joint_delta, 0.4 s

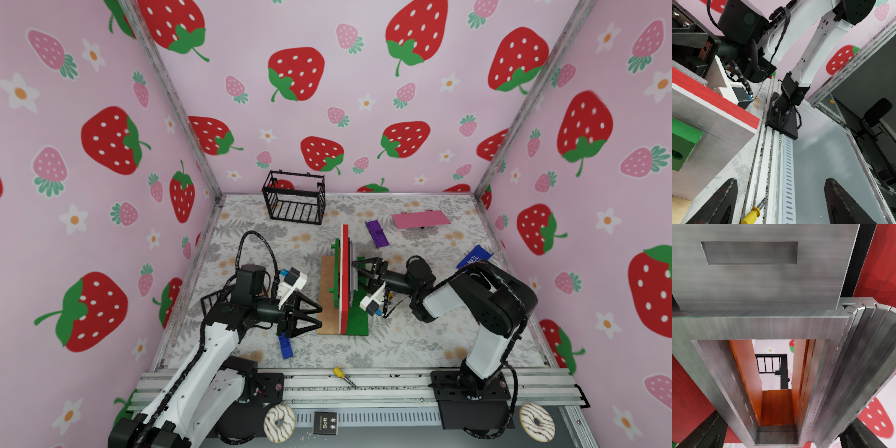R joints 33 105 26 78 -40 -90, 280 1 158, 30 95 0, 0 0 100, 72. L joints -13 47 28 -30 77 11, 122 105 219, -9 -98 -16, -80 -2 60, 58. Camera -117 65 878, 62 -1 -78, -1 -100 0

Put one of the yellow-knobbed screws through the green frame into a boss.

R500500500500500500459 L425560527241436910499
